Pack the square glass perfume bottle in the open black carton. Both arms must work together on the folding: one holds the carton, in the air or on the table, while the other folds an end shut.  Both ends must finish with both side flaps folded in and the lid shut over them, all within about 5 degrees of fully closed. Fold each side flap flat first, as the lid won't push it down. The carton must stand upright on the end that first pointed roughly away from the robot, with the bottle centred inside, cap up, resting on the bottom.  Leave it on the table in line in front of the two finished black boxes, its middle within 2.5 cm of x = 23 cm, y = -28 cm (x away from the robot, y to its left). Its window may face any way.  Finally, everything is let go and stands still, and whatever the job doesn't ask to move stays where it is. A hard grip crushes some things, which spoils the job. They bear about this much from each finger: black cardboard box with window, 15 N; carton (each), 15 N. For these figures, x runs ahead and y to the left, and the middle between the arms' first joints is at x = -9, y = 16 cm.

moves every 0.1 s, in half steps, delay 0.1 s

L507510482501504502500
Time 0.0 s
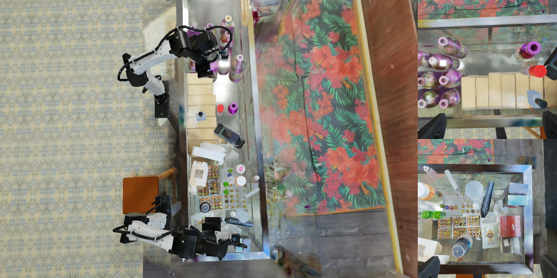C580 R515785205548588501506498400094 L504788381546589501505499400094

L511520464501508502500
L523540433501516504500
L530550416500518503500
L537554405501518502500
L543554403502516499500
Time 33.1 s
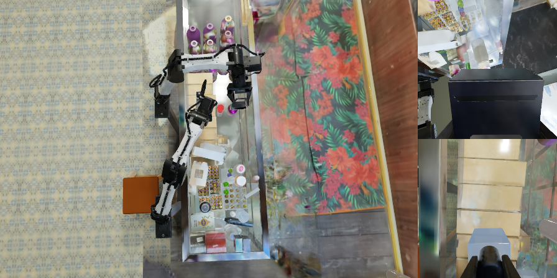C580 R491843343496593536600501510023 L538803342517564425597475500059

R501374472526504491490
R501380452524508492490
R502392436521510492490
R511408457523510491490
R517410460526512491490 L498504487500504500500
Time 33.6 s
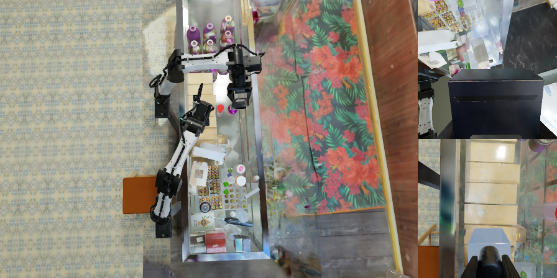C580 R488828335498591541600498508023 L538803342517564425597475500059

R520412453526512491490 L494508472500508503500
R516412441524514489490 L491512462500510503500
R515412454524512489490 L493512463500510503500
R514406455526512488490 L492518456499512506500
R514408452527512490490 L491520447500514507500
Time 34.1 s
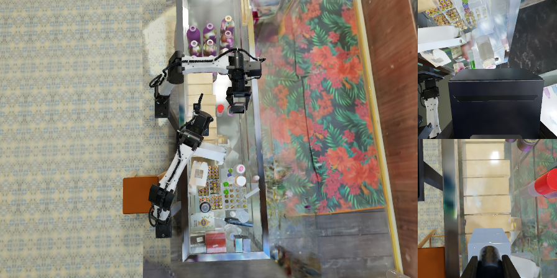C580 R489817324503588547600496501023 L536804337512565425597476495059

R514414438524512489490 L490526436502518509500
R515422449523510491490 L492528446502516509500
R512418449524510489490 L496536448501514512500
R508420444523510491490 L498542447501514514500
R506422434521512492490 L498548440502516516500
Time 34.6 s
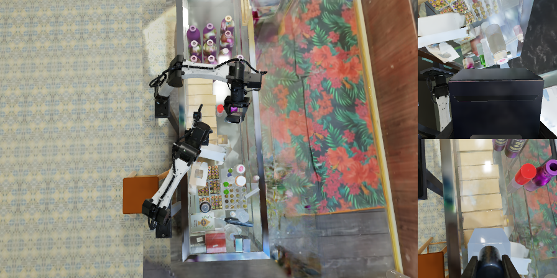C580 R490806313509584553600493494023 L532805325503565424596477484059

R507428445521510492490 L500542446502514513500
R506432438520512493490 L499540448504514515500
R509438431516514495490 L501540454504512515500
R512440422516516498490 L499546451503512518500
R507446435516512498490 L493544460503510518500
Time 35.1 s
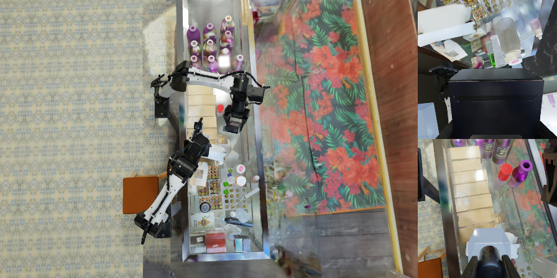C580 R493795302518579559598490484023 L530811315491565425595483474059

R515454436514514499490 L491550462505510521500
R525464437513516500490 L490552463507510522500
R538468430514522502490 L489560458508510524500
R548472430514526502490 L487562460508510524500
R545474439514524499490 L489554468507508522500
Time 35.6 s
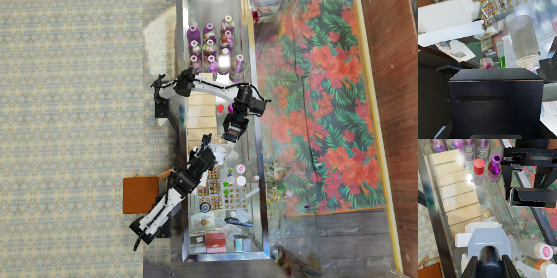C580 R502789288527576558594490469023 L527819307479565427593491465059

R540476453514520499490 L493542478507506520500
R526480468513514500490 L496532485506502518500
R522482483514508499490 L496524491505502514500
R521484492514506499490 L496520495505500514500
R523484498516504498490 L498520497504500512500
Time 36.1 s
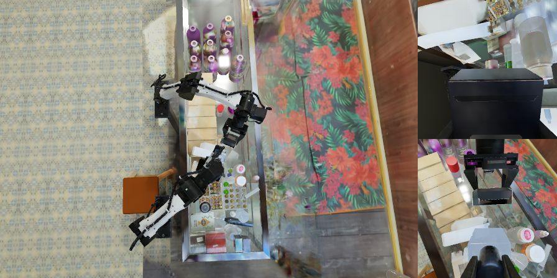C580 R511788280535576555589492455023 L526824303474565429592496462059

R521486502515502496490 L498520497504500512500
R520488513515498496490 L498520497504500512500
R517490522515496496490 L498520497504500512500
R519490529515494496490 L498518497504500512500
R520488530516494495490 L498510497503500508500
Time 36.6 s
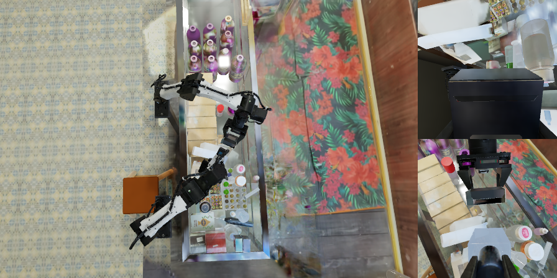C580 R513789278534576555588495453023 L526825303472565430592499462059

R521484532517494492490
R519478526518494491490 L497496500
R515476521517496490490
R513474518516496491490
R512476516514496492490
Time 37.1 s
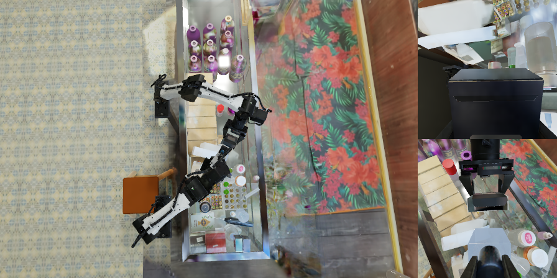C580 R514791281532576557589497454023 L526826302470565430592501461059

R511478514514496492490
R511478514514496492490
R510480513511498492490
R507484510510498493490
R504490505506498495490
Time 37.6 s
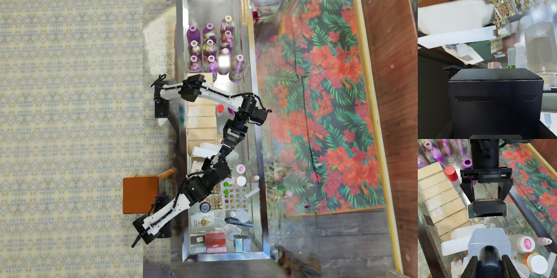C580 R515789282533573560589497455023 L526826302470565430592502462059

R501494502
R499494498
R496496498
R496496498
R495496496
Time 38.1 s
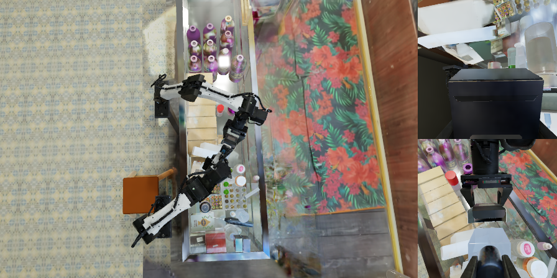C580 R516789283534571562589497455023 L526826302470565430592502462059

R495494496
R495494496
R498496497
hold
hold
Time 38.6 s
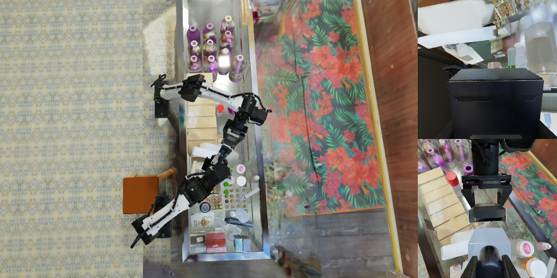C580 R516788283534570563589497455023 L526826302470565430592502462059

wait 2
R508512511500500503490
R515520521501498504490
R515522521
R521524529502498506490
R522526533505496506490
R521524532505496506490
R520516530505496504490
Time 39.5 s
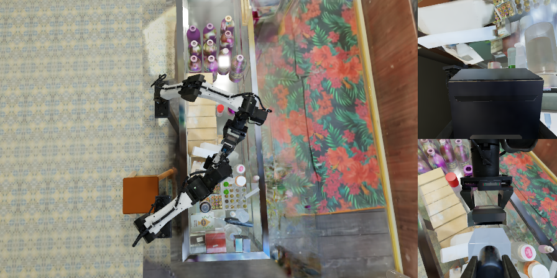C580 R518790285532570564590498456023 L526826302470565430592502462059

R519512529507496502490
R519512529507496502490
R520512530507496502490
R521512532507496502490
R520512530507496502490
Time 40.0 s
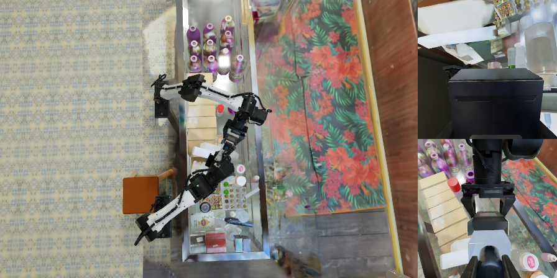C580 R519790288531568566591499458023 L526826302470565430592502462059

R516510525506498501490
R513506520
R513508518
R511510514
R511512514
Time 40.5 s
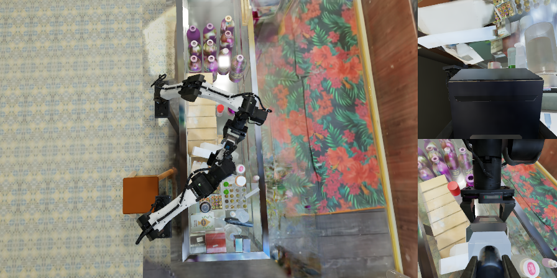C580 R520790289532566568591499458023 L526826302470565430592502462059

R510512513
R506508508
R502502503
hold
hold
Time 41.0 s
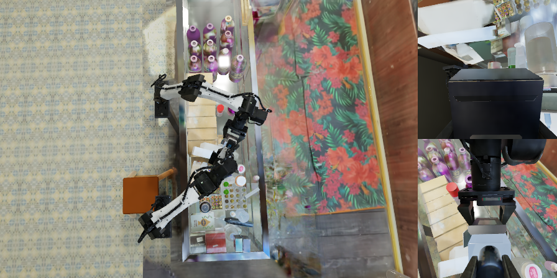C580 R522792291531566568591501458023 L526826302470565430592502462059

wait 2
R501502502
R502508503500500503490
R504514505
R505518504496500505490
R506522505496500505490
R505522504496500505490
R504514502
R501508502
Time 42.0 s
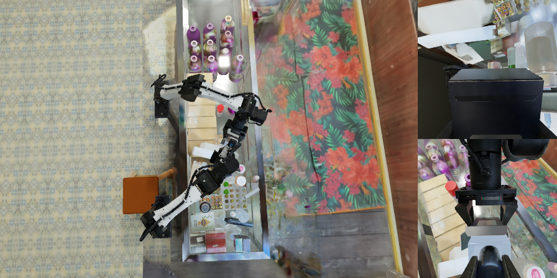C580 R523794292529568568591502458023 L526826302470565430592502462059

R500504500
R500504500
R500506500
R500506500
R500506500
R500506500
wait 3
R502508506498502497490
R505512514498502494490
R508524521498502494490
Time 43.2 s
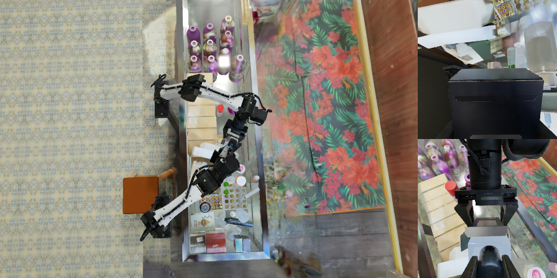C580 R523795292529568568591503459023 L526826302470565430592502462059

R509534523498504494490
R515542524498504494490
R519544523498504494490
R521544525498504494490
R518544521498504494490
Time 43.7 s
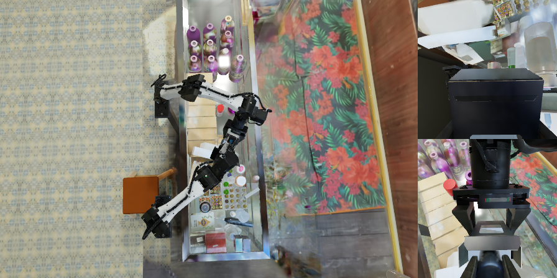C580 R523803297528568568591503460023 L526826302470565430592502462059

R516532515500504493490
R514526512500504493490
R513520510498504494490
R513518510498504494490
R512518506496504495490
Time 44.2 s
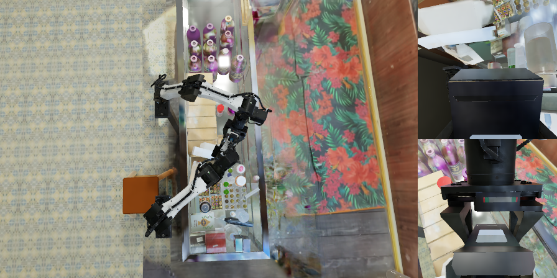C580 R524809300528568568592502460023 L526826303470566431592502462059

R510522507496504495490
R509526506496504498490 L498496497
R508532507494504499490 L498496497
R508536507494504499490 L496494495
R506534505493504500490 L495494494
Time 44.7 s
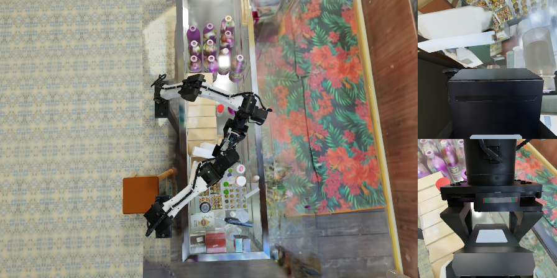C580 R525810301529567569592502460023 L527827304471567432593501462059

R505532504493504500490 L494492492
R504532502493504500490 L493492490495500504500
R504532502493504500490 L494492489495500504500
R504532502493504500490 L494492489495500504500
R506530501493504500490 L496492491495500504500
R506530501493504500490 L494492489494500502500
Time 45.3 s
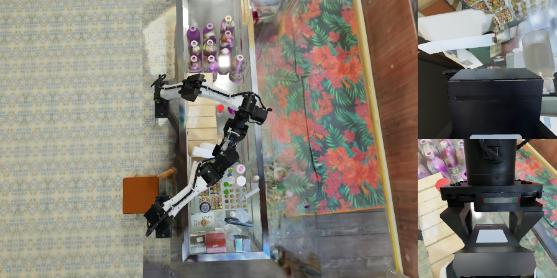C580 R525810301529566569591502460023 L527827304471568432593502462059

R503530500493504500490 L494492489494500502500
R503530500493504500490 L496492491494500502500
R503526500493502500490 L496490491494500502500
R503524500493502500490 L496488491494500502500
R503524500493502500490 L494488492494500502500
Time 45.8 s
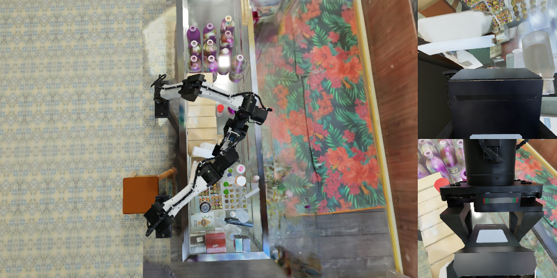C580 R525811301530566569591502459023 L527828304471568432593501462059

R503524500493502500490 L494488492494500502500
R503524500493502500490 L494488492494500502500
R504524499493502500490 L494488492494500502500
R503524500493502500490 L494488492495500504500
R503524500493502500490 L494488492
R503524500493502500490 L494488492
R503524500493502500490 L494488492
R502518496494502502490 L494488492
R498510491494502502490 L494490492
R496504488494502502490 L495490494
R495498484492502503490 L495490494
R495498484494502502490 L495490494
R496498485494502502490 L495490494
R496498485494502502490 L495490494
R496500485493502500490 L496492495
R496500485493502500490 L496492495
